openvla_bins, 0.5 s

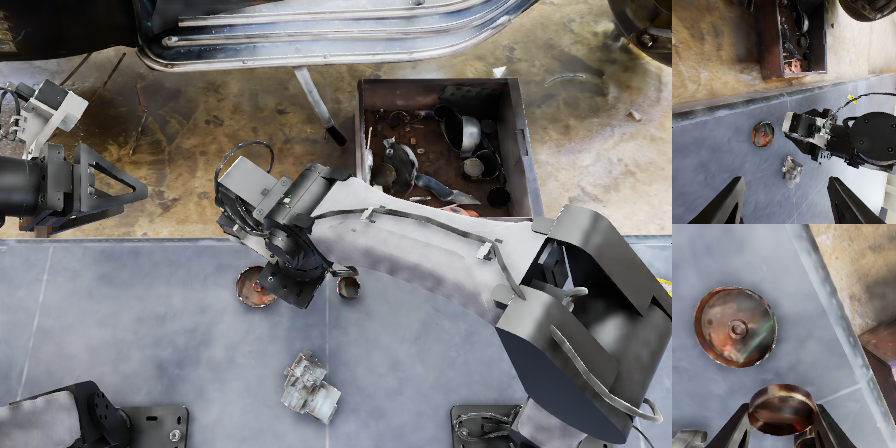R -49 70 687, -11 33 94, 49 -80 34, 43. L -234 -28 560, 72 6 69, 69 -22 -69, 61. Camera 884, 1 -37 -93

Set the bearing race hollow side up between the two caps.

128 131 136 125 133 127 86 123 128 127 128 123 128 172
